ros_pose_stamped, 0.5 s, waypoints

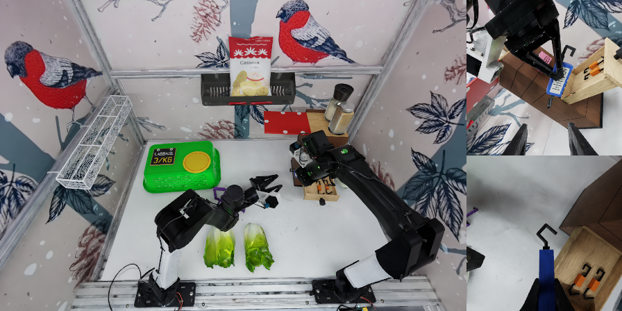R 337 -194 221, 41 8 -91, 46 -88 14, 15. L 329 -97 201, 44 -89 16, -45 -37 -81, 40. Camera -130 67 884, 66 0 -75, -2 -100 -1
right_pose: {position: {x: 0.3370, y: -0.1940, z: 0.2212}, orientation: {x: 0.944, y: 0.249, z: 0.215, w: 0.015}}
right_gripper: {position: 0.0149}
left_pose: {position: {x: 0.3287, y: -0.0973, z: 0.2008}, orientation: {x: 0.328, y: -0.560, z: 0.759, w: 0.054}}
left_gripper: {position: 0.0404}

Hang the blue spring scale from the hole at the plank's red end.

right_pose: {position: {x: 0.3373, y: -0.1934, z: 0.2214}, orientation: {x: 0.943, y: 0.250, z: 0.218, w: 0.017}}
right_gripper: {position: 0.0000}
left_pose: {position: {x: 0.3271, y: -0.1234, z: 0.1892}, orientation: {x: 0.194, y: -0.611, z: 0.767, w: -0.020}}
left_gripper: {position: 0.0399}
